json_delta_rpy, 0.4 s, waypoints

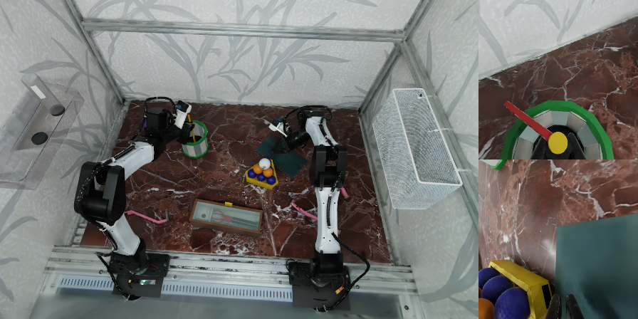R 472 -155 29, -14 72 -68, 62 -48 -62, 3. L 491 182 158, 75 -43 -51, -50 -87 -1, 17. Camera -139 -43 972, 51 3 -86, 6 -100 0

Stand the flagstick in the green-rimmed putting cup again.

{"right": {"position": {"x": -5.3, "y": 5.1, "z": 0.7}, "rotation": {"roll": 2.1, "pitch": 1.6, "yaw": 0.6}}, "left": {"position": {"x": -1.9, "y": 1.0, "z": -5.6}, "rotation": {"roll": -0.3, "pitch": -0.3, "yaw": 0.5}, "grip": 0.00}}
